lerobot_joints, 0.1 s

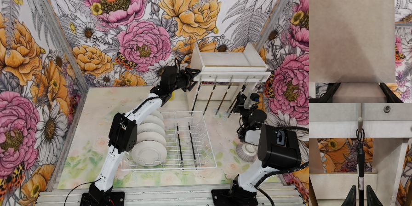R joints -21 98 36 71 -18 4, 444 -417 227, 99 -4 14, -4 -100 -1, 17. L joints -38 133 125 8 27 -90, 492 -166 333, 44 -90 -1, 1 -1 100, 59. Camera -137 63 868, 65 -1 -76, -2 -100 -1
{"right_j1.pos": -20.6, "right_j2.pos": 98.0, "right_j3.pos": 35.8, "right_j4.pos": 70.7, "right_j5.pos": -17.9, "right_j6.pos": 3.5, "right_grip.pos": 18, "left_j1.pos": -37.7, "left_j2.pos": 133.5, "left_j3.pos": 125.2, "left_j4.pos": 7.7, "left_j5.pos": 26.8, "left_j6.pos": -90.4, "left_grip.pos": 64}

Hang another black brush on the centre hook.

{"right_j1.pos": -20.1, "right_j2.pos": 86.3, "right_j3.pos": 29.9, "right_j4.pos": 59.1, "right_j5.pos": -18.0, "right_j6.pos": 2.2, "right_grip.pos": 18, "left_j1.pos": -37.7, "left_j2.pos": 133.5, "left_j3.pos": 125.2, "left_j4.pos": 7.7, "left_j5.pos": 26.8, "left_j6.pos": -90.4, "left_grip.pos": 50}
